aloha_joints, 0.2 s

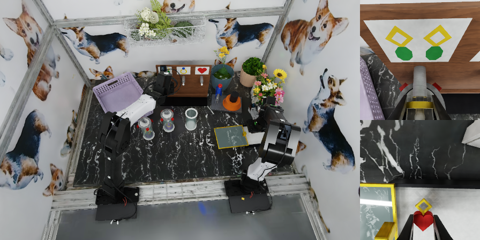R joints -24 90 54 -44 -9 -25, 282 -396 50, 20 6 -98, 7 -100 -5, 25. L joints -31 117 95 -11 -22 -14, 526 52 190, 85 -8 -52, -9 -100 0, 30. Camera -197 1 977, 52 -1 -85, -6 -100 -2
[-0.548, 2.051, 1.650, -0.193, -0.389, -0.243, 0.33, -0.413, 1.571, 0.939, -0.769, -0.153, -0.432, 0.27]

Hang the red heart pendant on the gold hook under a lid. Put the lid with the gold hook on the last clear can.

[-0.554, 2.035, 1.643, -0.192, -0.395, -0.250, 0.19, -0.357, 1.409, 0.997, -0.888, -0.229, -0.421, 0.14]
